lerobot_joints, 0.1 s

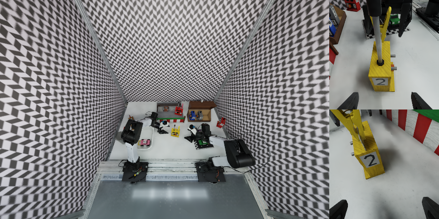R joints 7 81 23 10 -46 -33, 269 -150 61, 36 77 -53, 87 -49 -11, 94. L joints -20 111 64 -25 64 71, 299 38 87, -18 -89 -41, -98 20 -1, 67. Camera -112 59 896, 63 1 -77, 0 -100 -1
{"right_j1.pos": 6.6, "right_j2.pos": 81.2, "right_j3.pos": 22.9, "right_j4.pos": 9.8, "right_j5.pos": -45.7, "right_j6.pos": -32.7, "right_grip.pos": 89, "left_j1.pos": -19.8, "left_j2.pos": 111.2, "left_j3.pos": 64.1, "left_j4.pos": -24.6, "left_j5.pos": 63.6, "left_j6.pos": 71.4, "left_grip.pos": 63}

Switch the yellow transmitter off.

{"right_j1.pos": 9.0, "right_j2.pos": 88.3, "right_j3.pos": 26.8, "right_j4.pos": 12.5, "right_j5.pos": -48.7, "right_j6.pos": -35.1, "right_grip.pos": 100, "left_j1.pos": -19.8, "left_j2.pos": 111.2, "left_j3.pos": 64.1, "left_j4.pos": -24.6, "left_j5.pos": 63.5, "left_j6.pos": 71.4, "left_grip.pos": 63}
